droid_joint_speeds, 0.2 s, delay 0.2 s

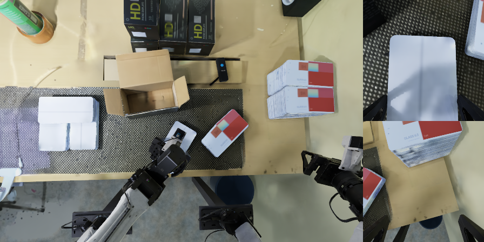R joints -52 82 78 -63 -17 -34, 238 -456 215, 47 -12 -87, -26 -97 -1, 94. L joints -45 94 46 -11 -2 -15, 271 -29 40, 39 -34 -85, -52 -85 10, 94. Camera 302 10 769, 9 -9 -99, -1 -100 9

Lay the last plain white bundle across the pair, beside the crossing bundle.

[0.00, 0.00, 0.00, 0.00, 0.00, 0.00, 0.00, -0.01, 0.07, 0.04, -0.02, 0.02, 0.02, 0.00]
